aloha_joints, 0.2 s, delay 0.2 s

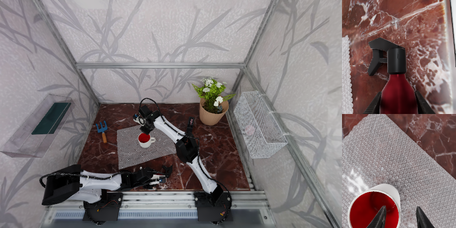R joints 43 140 133 -58 -8 -16, 406 105 110, 22 38 -90, 87 -50 0, 42. L joints -72 79 24 4 -7 26, 117 12 38, 32 -56 -76, -93 -3 -37, 44. Camera -117 -71 939, 62 0 -78, 0 -100 0
[-1.252, 1.373, 0.424, 0.078, -0.130, 0.449, 0.46, 0.753, 2.449, 2.325, -1.010, -0.132, -0.272, 0.44]

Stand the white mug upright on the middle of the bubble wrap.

[-1.252, 1.459, 0.391, 0.246, -0.170, 0.431, 0.00, 0.725, 2.368, 2.320, -1.101, -0.029, -0.079, 0.52]
